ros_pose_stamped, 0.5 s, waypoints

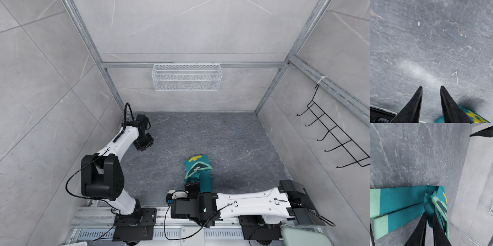R 121 42 134, 69 19 -70, 69 11 71, 11. L 337 290 111, 14 1 -99, 61 -79 8, 33. Camera -47 64 799, 64 0 -77, 0 -100 0
right_pose: {position: {x: 0.1215, y: 0.0420, z: 0.1338}, orientation: {x: 0.586, y: 0.711, z: 0.317, w: 0.225}}
right_gripper: {position: 0.0111}
left_pose: {position: {x: 0.3366, y: 0.2903, z: 0.1106}, orientation: {x: 0.943, y: 0.324, z: 0.066, w: 0.019}}
left_gripper: {position: 0.0328}

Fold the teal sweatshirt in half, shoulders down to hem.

right_pose: {position: {x: 0.0923, y: 0.0555, z: 0.0733}, orientation: {x: 0.619, y: 0.694, z: 0.322, w: 0.180}}
right_gripper: {position: 0.0000}
left_pose: {position: {x: 0.3365, y: 0.2903, z: 0.1108}, orientation: {x: 0.943, y: 0.324, z: 0.066, w: 0.019}}
left_gripper: {position: 0.0341}
